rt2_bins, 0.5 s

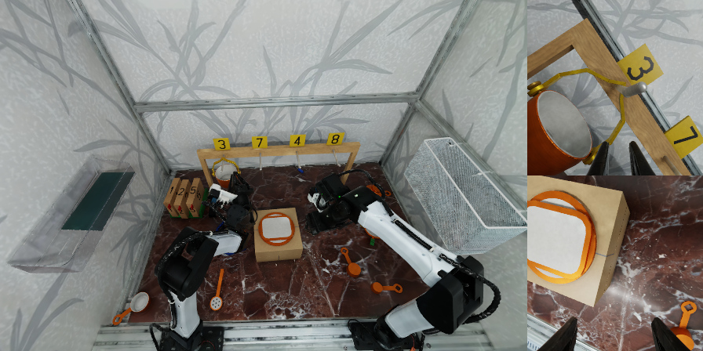R 297 -116 178, 18 29 -94, 30 -93 -22, 63. L 471 167 259, 93 25 26, -9 -54 83, 19. Camera -54 50 869, 65 1 -76, -2 -100 -3

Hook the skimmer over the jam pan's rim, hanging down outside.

0 128 128 128 128 128 128 76 128 128 128 128 127 128 198
